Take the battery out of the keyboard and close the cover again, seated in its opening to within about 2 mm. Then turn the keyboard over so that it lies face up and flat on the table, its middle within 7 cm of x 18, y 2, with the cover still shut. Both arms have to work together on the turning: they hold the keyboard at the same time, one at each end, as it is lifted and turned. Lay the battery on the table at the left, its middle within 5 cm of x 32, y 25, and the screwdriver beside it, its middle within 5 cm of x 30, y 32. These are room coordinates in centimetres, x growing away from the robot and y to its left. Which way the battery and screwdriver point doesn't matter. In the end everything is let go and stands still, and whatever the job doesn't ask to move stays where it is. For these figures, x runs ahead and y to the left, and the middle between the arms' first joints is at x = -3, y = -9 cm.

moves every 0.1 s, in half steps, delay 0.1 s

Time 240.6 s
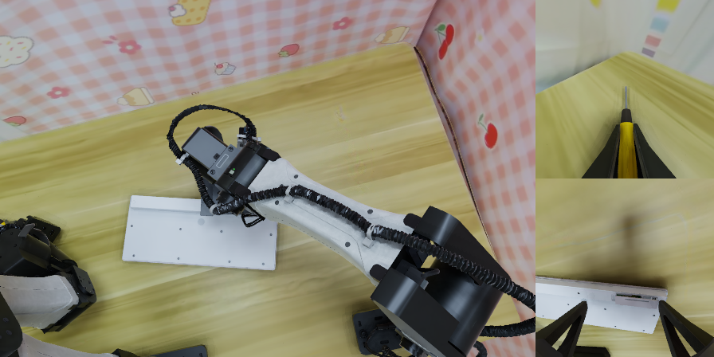C577 R489680280490599503600510498094 L378686270420542543547500588017

R525528487494508480500
R523526488493506482500
R521526488495506485500
R520524490495506485500
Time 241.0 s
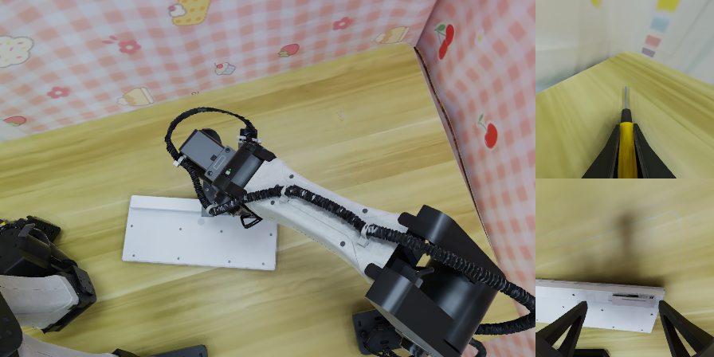C577 R490681279493600503600507497094 L378686270420542543547500588017

R520524490495506485500
R519522490495504487500
R512514492496502491500
R505504497
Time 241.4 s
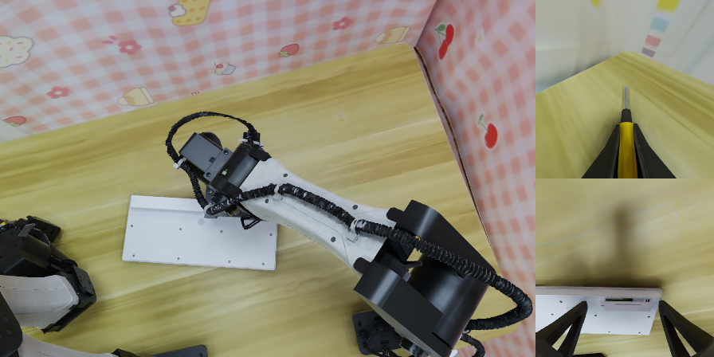C577 R492684278499600501600501495094 L378686270420542543547500588017

hold
hold
hold
hold
